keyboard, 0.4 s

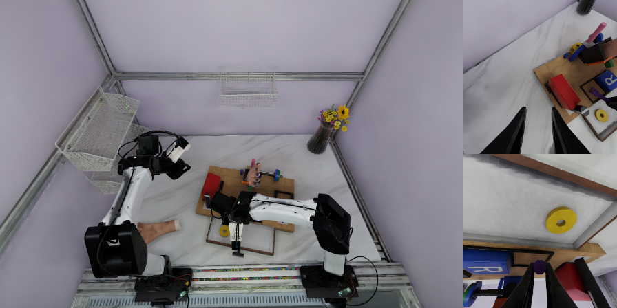R 18 808 328, -8 95 31, -100 -7 -4, 14. L -181 665 485, 48 70 53, 75 -1 -66, 38. Camera 883, 1 77 63, 100 -1 0

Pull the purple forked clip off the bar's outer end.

R> f4 w1 x14 L> x1
